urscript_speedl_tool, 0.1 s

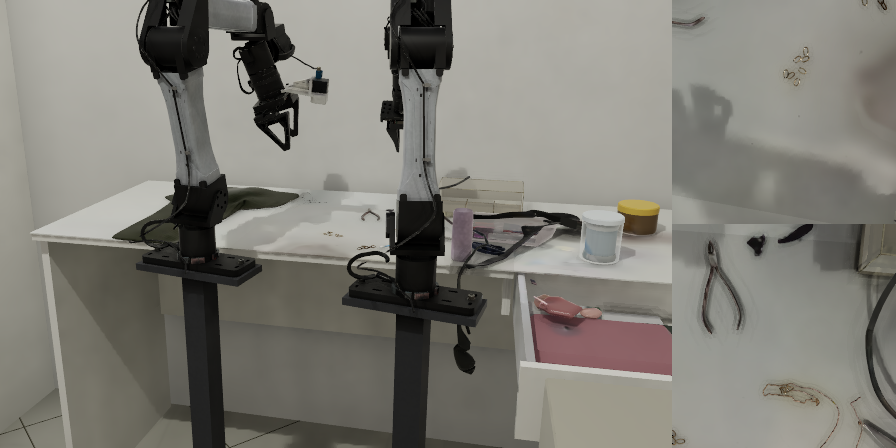R 146 245 1416, 5 91 41, 99 1 -14, 31. L -95 222 1383, 35 93 9, -11 14 -98, 94. Camera 429, 0 28 96, 100 0 0

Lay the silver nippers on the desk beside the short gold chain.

speedl(in_tool([0.019, -0.056, 0.089, 0.06, -0.04, -0.10]), a=5) # right
rq_move(174) # right
speedl(in_tool([-0.016, -0.025, -0.053, 0.08, 0.10, -0.24]), a=5) # left
rq_move(0) # left
